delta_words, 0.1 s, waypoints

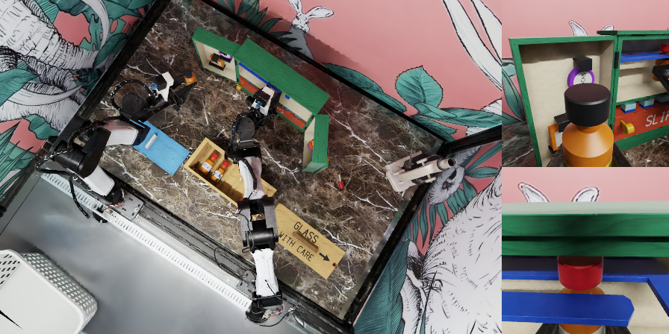R 73 1050 374, 55 -5 84, 84 1 -55, 31. L -190 1057 398, 83 -5 56, 56 -1 -83, 31. Camera 1229, 0 99 12, 100 0 0

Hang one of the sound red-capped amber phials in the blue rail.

R left 40 down 1 away 25 ccw 10 close 10 L up 1 tipaway 0 close 10
